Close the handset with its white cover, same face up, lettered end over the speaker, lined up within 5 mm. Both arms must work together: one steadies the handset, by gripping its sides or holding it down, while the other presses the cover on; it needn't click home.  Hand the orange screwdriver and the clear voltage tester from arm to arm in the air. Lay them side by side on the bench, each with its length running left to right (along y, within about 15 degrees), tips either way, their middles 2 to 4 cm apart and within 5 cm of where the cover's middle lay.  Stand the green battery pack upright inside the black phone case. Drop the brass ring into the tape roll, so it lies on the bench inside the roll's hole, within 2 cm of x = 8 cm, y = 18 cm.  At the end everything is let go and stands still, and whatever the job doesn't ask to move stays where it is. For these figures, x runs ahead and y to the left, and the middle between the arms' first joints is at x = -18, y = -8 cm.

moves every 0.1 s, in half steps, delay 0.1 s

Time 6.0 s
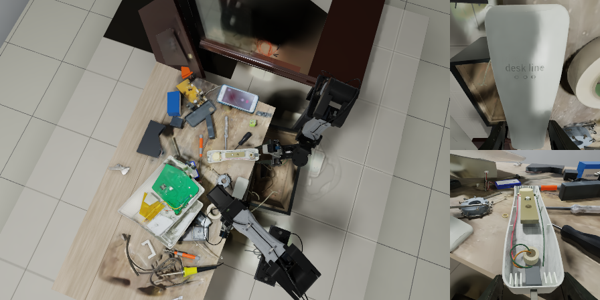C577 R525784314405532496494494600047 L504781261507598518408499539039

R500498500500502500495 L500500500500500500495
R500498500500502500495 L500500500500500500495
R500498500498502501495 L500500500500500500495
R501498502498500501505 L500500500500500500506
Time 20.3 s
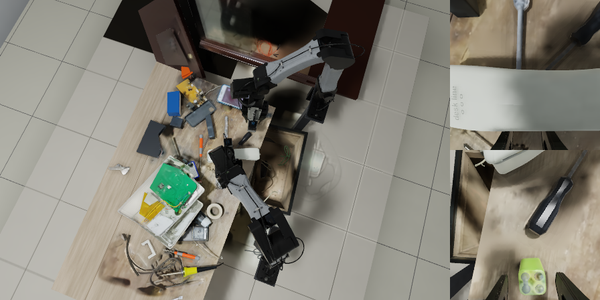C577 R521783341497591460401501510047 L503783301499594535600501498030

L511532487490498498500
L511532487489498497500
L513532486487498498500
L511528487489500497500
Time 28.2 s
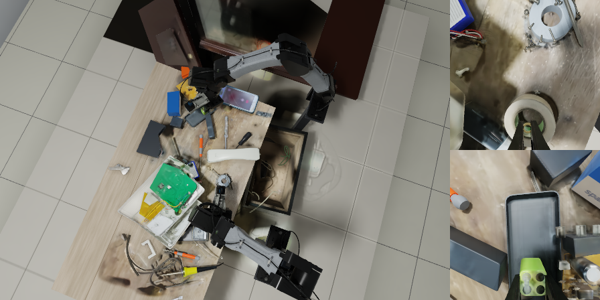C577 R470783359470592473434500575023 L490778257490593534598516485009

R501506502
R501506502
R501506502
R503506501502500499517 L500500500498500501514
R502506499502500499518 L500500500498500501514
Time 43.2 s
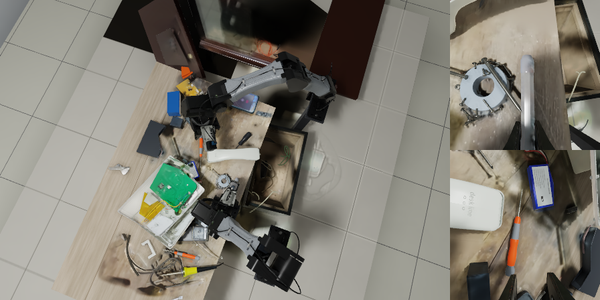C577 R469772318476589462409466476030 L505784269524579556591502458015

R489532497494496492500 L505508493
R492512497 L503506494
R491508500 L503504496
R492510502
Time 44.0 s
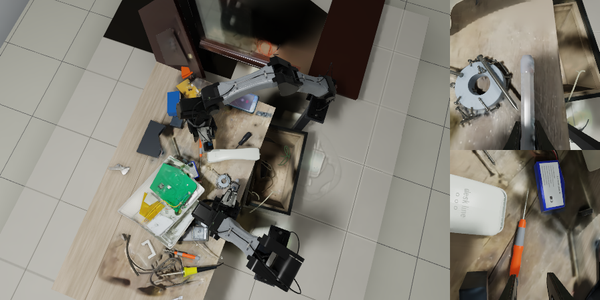C577 R468776318480589459408468476030 L506785269524579556590502457015

R500504500
hold
hold
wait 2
L501500497500500500532
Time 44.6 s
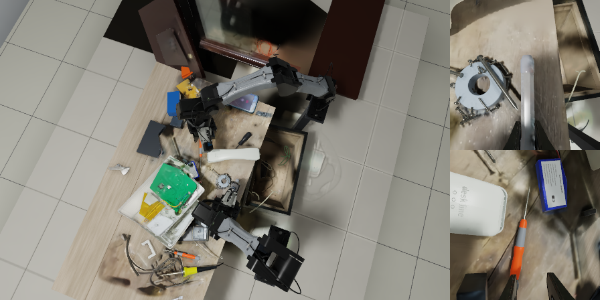C577 R468776317480589459408468476030 L506785269524579557590503457015

L501500497500500500532
L499500498498500501522
L495500498
L495500498
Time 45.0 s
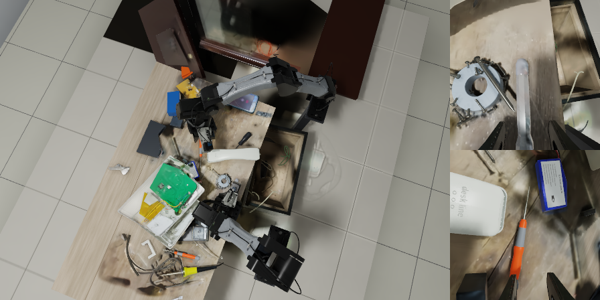C577 R468776317480589459408468476030 L506785269525578557590502457046

L496500500
L496500500
R502520504502502490500 L487472500500500504500
R503538505501504481500 L476444501502500508500
R500550504501504479500 L471416501506500511500
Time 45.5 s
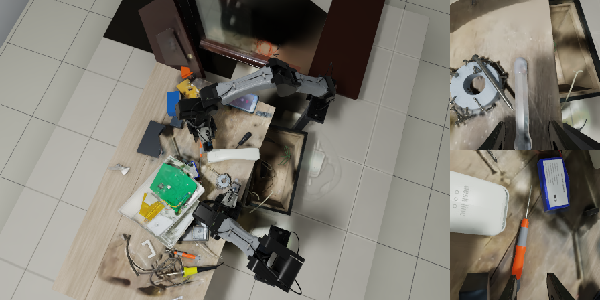C577 R468780318486590460406474476030 L507783266526581553591499458046

R499548503499504480500 L468394512514502513500
R499536498497502486500 L482394509514502509500
R497528495496502488500 L497402506511502503500
R499514494496502493500 L496430509511502503500
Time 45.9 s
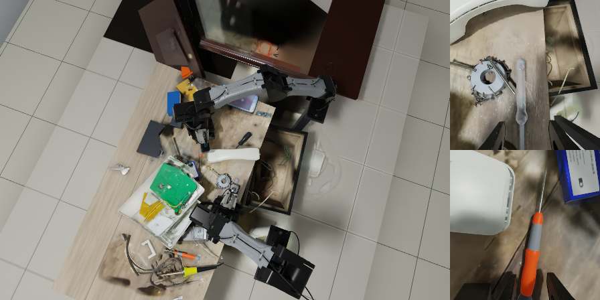C577 R468787319493591460404483476030 L507771264526582552591498458046

R499506494 L488452515513502507500
R503506496 L487466518514502506500
R503506496 L489470517513502504500
R504506498 L489470517513502504500
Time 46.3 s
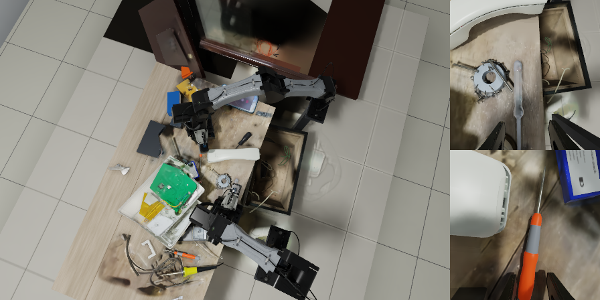C577 R468787319493591459404483476030 L506769264525582552591499458046

R505506497 L490470516513502504500
R504506498 L493472517513502502500
R504506498 L498478513510502502500
R504506498 L500488509506502499500
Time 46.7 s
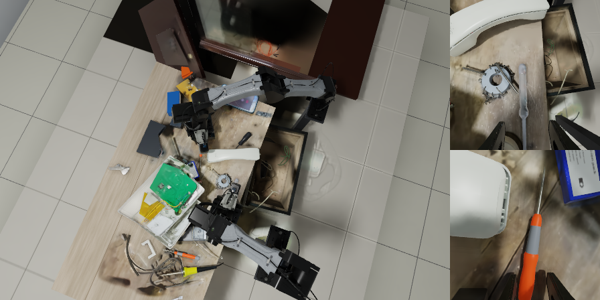C577 R468787318494591459404483477030 L505766265524580555590502457046

R502506499 L503494505
R503506501
R502504499
R502504499
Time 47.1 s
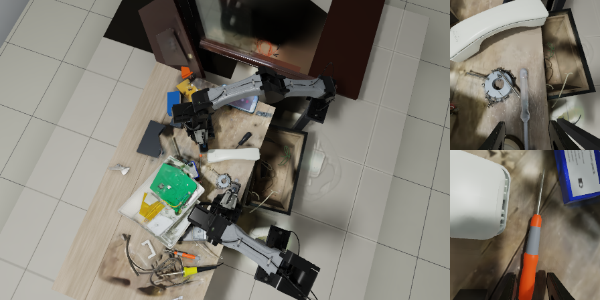C577 R468787318494591459404483478030 L505766266524579556590503457046

R502504499
R500504500500500500477
R502504499500500500477
R503504501502500499490
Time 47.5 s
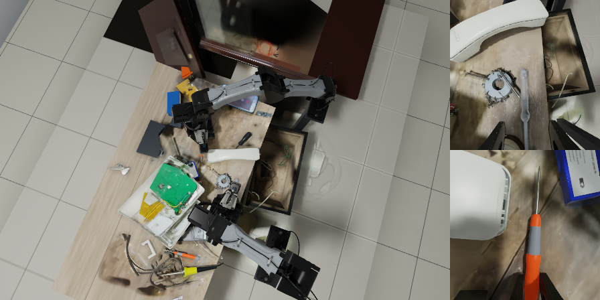C577 R468787318494591459404484478012 L505766266524579556590503457046

R503502501502500499495
R503502501500500500495
R501502502500500500495
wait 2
R501480502502500512490
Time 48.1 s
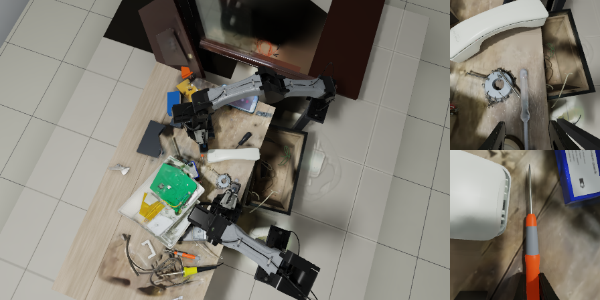C577 R468787318494591458404484478012 L505766266524579556590503457046

R498458501503500523490
R499424503505500536490
R497388506506502546490
R508366498505506554490
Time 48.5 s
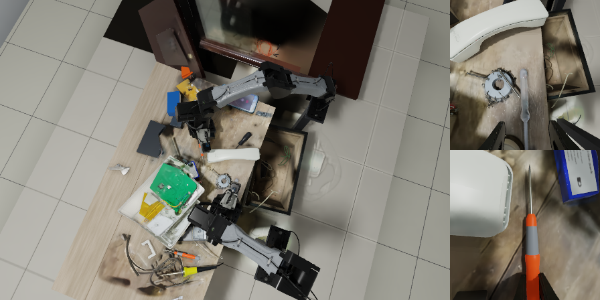C577 R468786320483590459406472478012 L505766266524579556590503457046

R520348483503508557490
R552370471501516549490
R575400466499524541490
R594430464501532536490 L501482515498498496500
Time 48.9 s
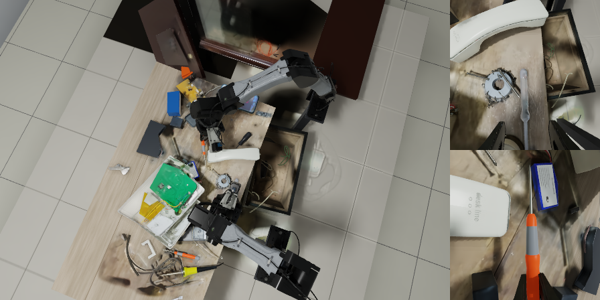C577 R478770315455581462417446483012 L505765266525579556590502457046

R601440465500540534490 L505464531495498491500
R602440467497544538490 L506440555494496485500
R599436469496548540490 L511430569491492478500
R595436475494552541490 L512422575489490474495
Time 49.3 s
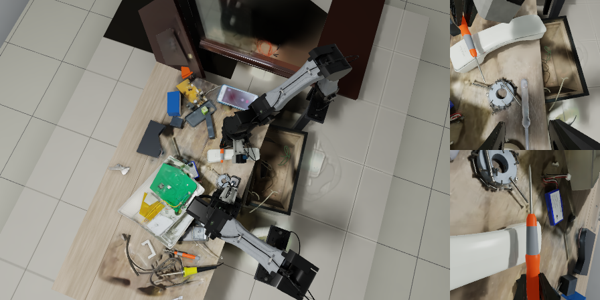C577 R495768308440574469424435492012 L506756273529579554590497456046

R594436478494554544490 L513420577488488472495
R577436487493552542490 L516448575490488476500
R561436495491550539490 L524478571492488480500
R523436509490540532490 L531516556493490483500
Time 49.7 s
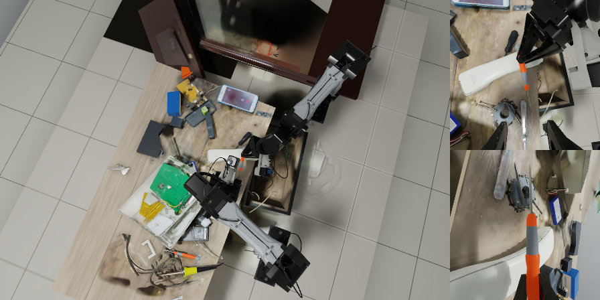C577 R513766302426564482434425502012 L508746285536579550590486458042

R500438513488530524490 L530536545495490487500
R487440514488520520490 L523532526497492490500
R489444508488512515490 L522532504493494486500
R490446503490508514490 L514526497493496490500
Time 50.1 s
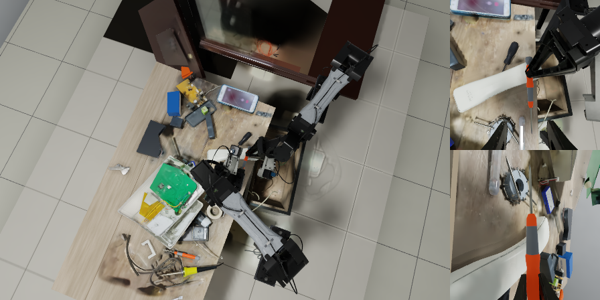C577 R514764304420559490440421509012 L510748291536578551591484461042

R491448500490506512490 L512522496495496491500
R493458499492504511490 L512520496496498493500
R494472497495502507490 L512520496496498493500
R497484495 L511514499497500495500
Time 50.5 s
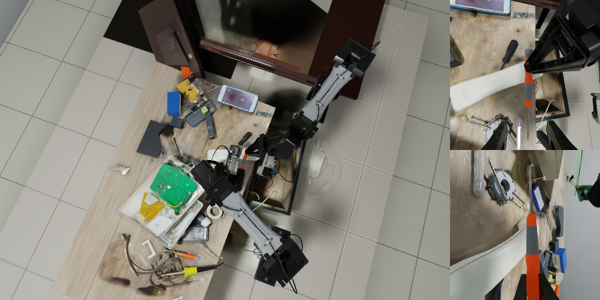C577 R513759305417555490444418513012 L511749291537578551591482462042

R499492494 L507508501
R499492494 L504504500
R499492494
R499492494
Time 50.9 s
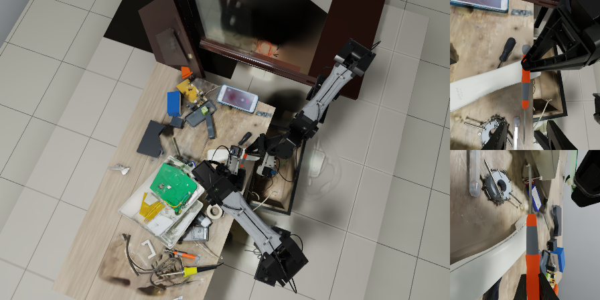C577 R513758305417555490444418513012 L512750291538578550591480463042

R499494494
R499494494
R497494495
R498496496
hold
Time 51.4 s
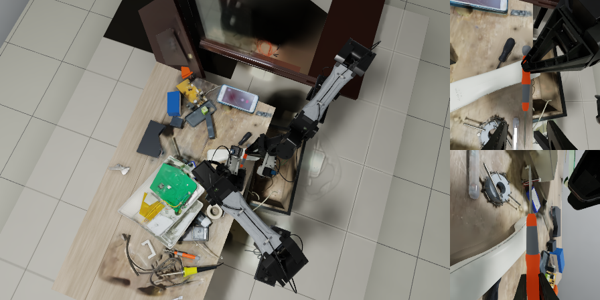C577 R513757305417555490445418513012 L512750291538578550591480462042

hold
hold
L506516512502504499495
L516532526504508498495
L523538526501508497500
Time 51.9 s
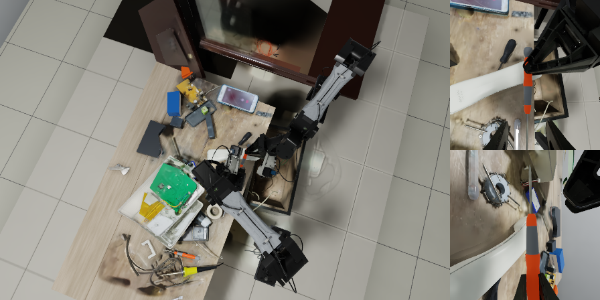C577 R513757305417554490445418513012 L512752293538577551590482460038

L523534522498506496500
L518524518
L515522517
L511514508
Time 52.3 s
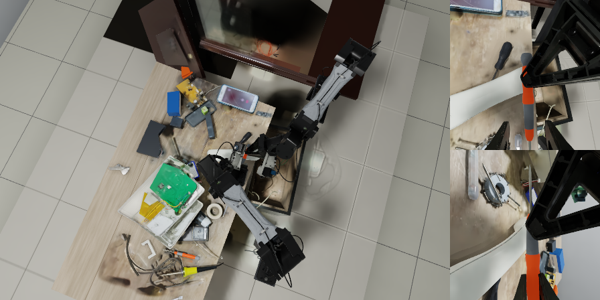C577 R513757305417554490445418514012 L515758297540576550588481457038

L506508503
hold
hold
hold
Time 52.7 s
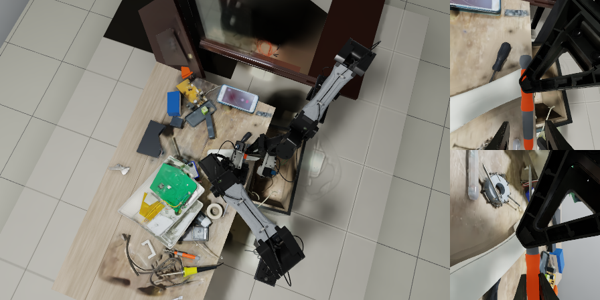C577 R513757304417554489445418514012 L516758297541576550589480458038

hold
L502500499500498500469
L500500500500498500469
L499500498500500500488
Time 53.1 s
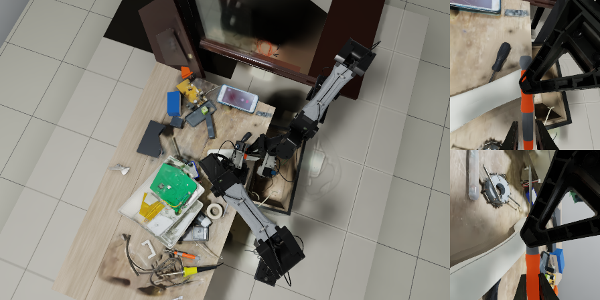C577 R513757304417555489444418513012 L516759297541576550589480458011

hold
hold
hold
R500500500500500500522
R500500500500500500522
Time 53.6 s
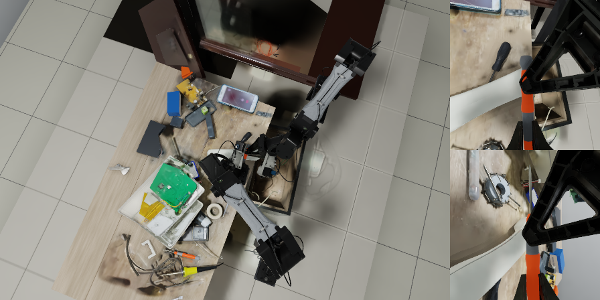C577 R513757304417555489444418514025 L516759297541576550589480458011

R500500500500500500516
hold
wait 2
R518488504 L489500470
R535478507 L480502440
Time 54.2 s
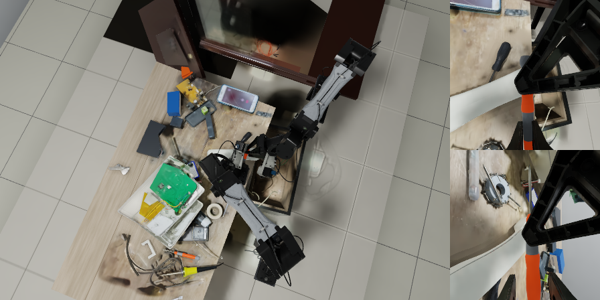C577 R513757304417555489444418513033 L516759297541577549588480458011

R550466519 L473514408505500509500
R552466531 L468516395513502520500
R548474554502506499500 L472526386517506527500
R547486568504506498500 L473538383517510532500
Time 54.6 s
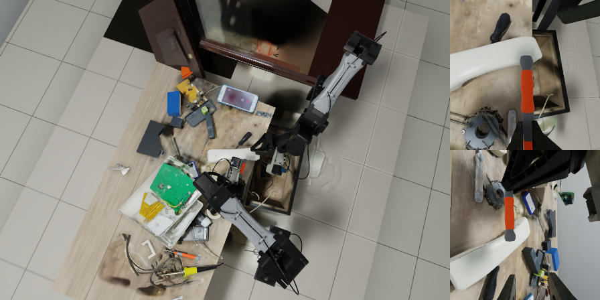C577 R522747307417553486445418514033 L512765276537578551591483462011

R542494573505506497500 L473550388516512535500
R540496569505506497500 L472554395516512539500
R528508549505506497500 L481558429512512532500
R516520530507504496500 L488562459506514524500
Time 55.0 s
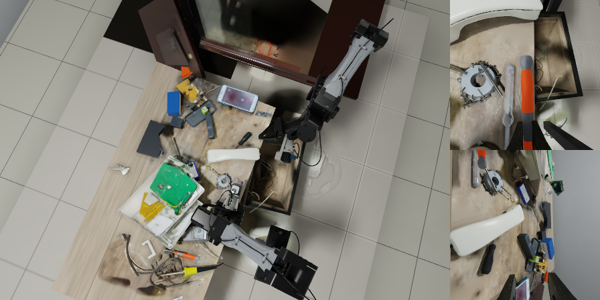C577 R526741315416552486446417516033 L509774261528578556592496461011

R509532518508504494500 L493556483503512514500
R509536518510504493500 L496556488499506507500
R508536516508504494500 L499544489
R507534514509504495500 L502536490
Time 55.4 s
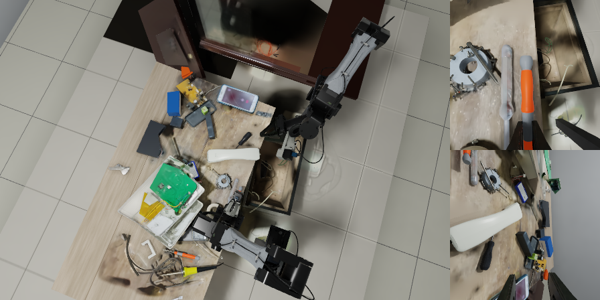C577 R527742316416553486446417515033 L509782260526578557590502456011

R505528513507504496500 L498522492
R502518508505502497500 L496514493
R500512504 L495508494
R501508502 L495508494
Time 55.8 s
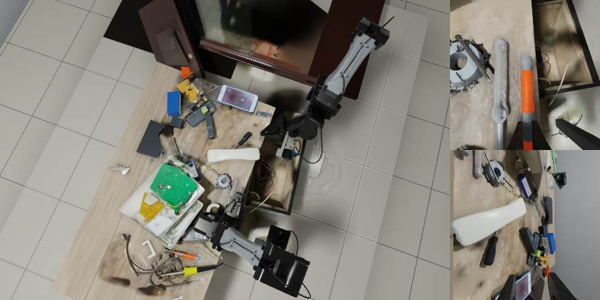C577 R527744317417554489445418514033 L509784260526578557590502456011

R501506502 L495508494
R500504500 L497506495
L498504496
hold
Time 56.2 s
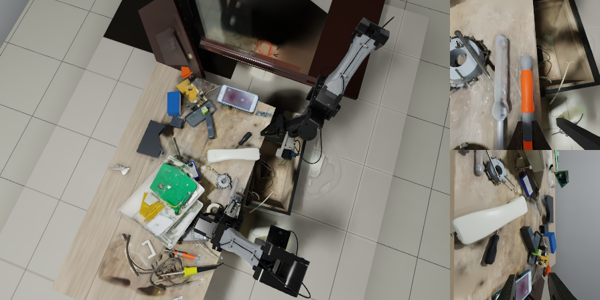C577 R527745318417555489444418513033 L509785259525579556590502456011

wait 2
L498500501
hold
L496500502
L495500503501500502500
L496500502501500502508
L496500502501500502508
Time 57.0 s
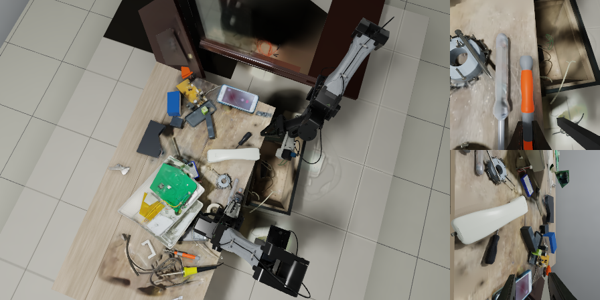C577 R527745318417555489444418513033 L508785259525579556590503456015

L498500501498500501506
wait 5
L501494506505500497500
L504488512510500497500
L507480521517500493500
L511470530525500492500
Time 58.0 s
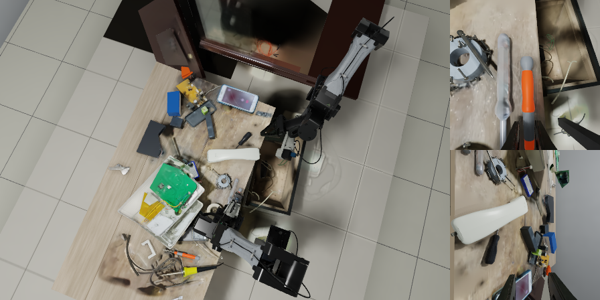C577 R527745318417555489444418513033 L508785259525578557590503456018

L513460538534500487500
L517454541539502484500
L509446522526502489507
L502440504509502495507
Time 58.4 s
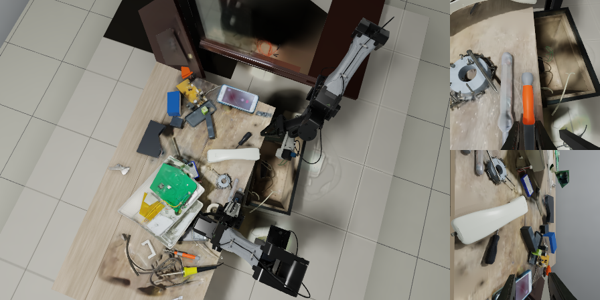C577 R527745318417555489444418513033 L512781262531570564590499457022

L484426486497500508513
L462414479490500521510
L459422474487502523511
L462436475487502523507
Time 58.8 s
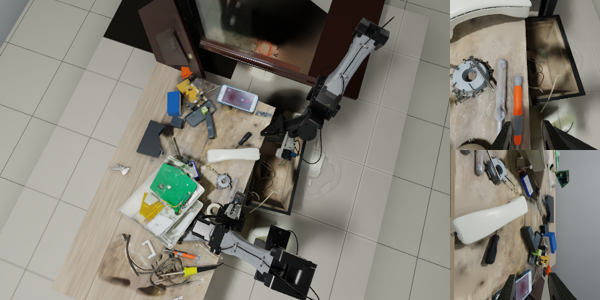C577 R527745318417555489444418513033 L510771258530575559590497457036

L471458483491502518500
L478472493498502514500
L484480499503502510500
L488480502505502509500
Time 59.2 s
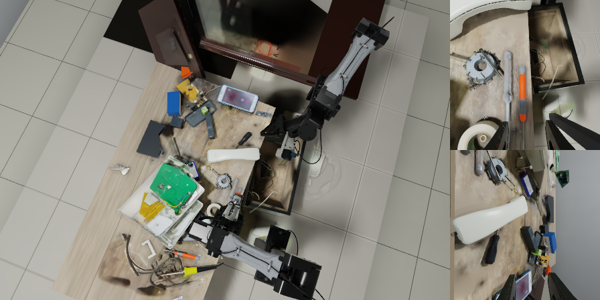C577 R527745318417555489444418513033 L508768256527579554590499457039

L489480506506502508500
L488478506506502508500
L490480507505500506500
L494486505505500504500
